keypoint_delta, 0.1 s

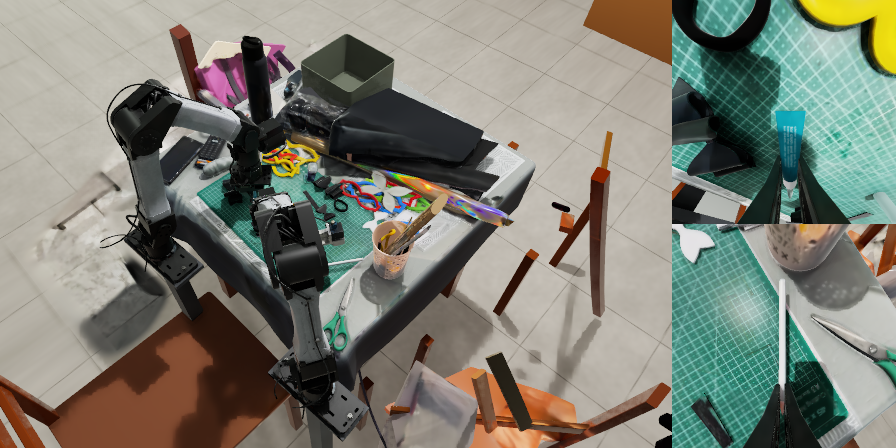R -43 1031 624, 47 88 5, 22 -6 -97, 6. L -210 1046 845, 1 100 -1, 100 -1 1, 17. Camera 1060, 0 81 59, 100 0 0

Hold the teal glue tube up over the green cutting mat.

R496454507497501496503497511 L500500500495500500504500500
